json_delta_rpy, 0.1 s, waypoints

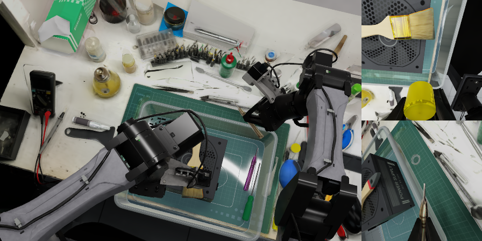R 429 -114 98, -13 63 -76, 76 -43 -49, 7. L 219 58 181, -1 0 -100, -99 -11 1, 36. Camera 117 -30 963, 28 8 -96, 27 -96 0

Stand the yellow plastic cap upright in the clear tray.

{"right": {"position": {"x": 1.5, "y": -12.6, "z": 34.6}, "rotation": {"roll": 4.2, "pitch": -1.5, "yaw": -5.5}, "grip": 0.00}, "left": {"position": {"x": 4.8, "y": -43.4, "z": -2.2}, "rotation": {"roll": -0.1, "pitch": 0.3, "yaw": 2.5}, "grip": 0.28}}
